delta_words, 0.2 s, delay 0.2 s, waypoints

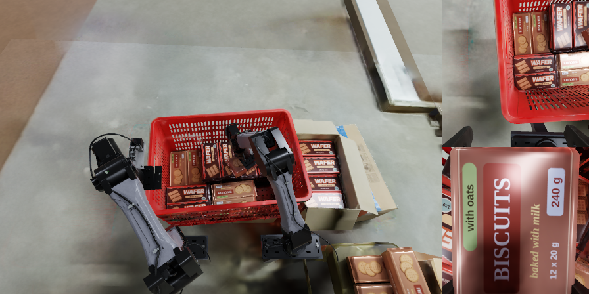R 126 1045 509, 29 94 17, 53 -1 -85, 77. L -245 716 283, -1 93 36, 100 0 3, 91. Camera 1480, 0 88 48, 100 0 0

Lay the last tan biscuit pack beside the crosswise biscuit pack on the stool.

R up 40 tipaway 0 close 6 L right 1 down 1 tipaway 0 open 1
